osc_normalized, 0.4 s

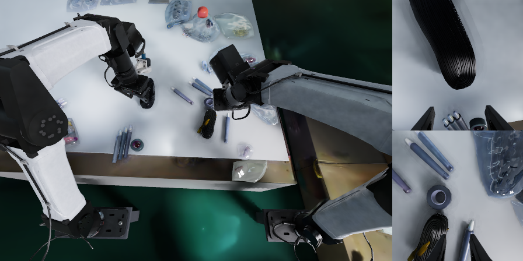R 373 -92 90, 43 6 -90, 9 -100 -3, 31. L 405 217 76, -3 1 -100, -32 -95 0, 62. Camera 51 -3 554, 42 1 -91, 1 -100 -1

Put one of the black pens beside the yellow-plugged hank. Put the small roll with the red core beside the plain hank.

[0.212, 0.162, -0.034, 0.013, -0.048, 0.334, 0.34, -0.276, 0.010, -0.020, 0.009, 0.000, -0.447, -0.31]
